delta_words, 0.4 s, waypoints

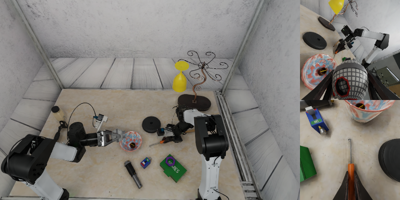R 78 871 463, -59 79 -14, -29 -5 95, 13. L -160 738 418, 98 6 17, 15 -81 -56, 64. Camera 895, 0 75 66, 100 1 0

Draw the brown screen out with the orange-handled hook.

R left 2 down 15 near 12 tipnear 4 tipleft 1 close 13 L right 0 tipaway 0 close 11
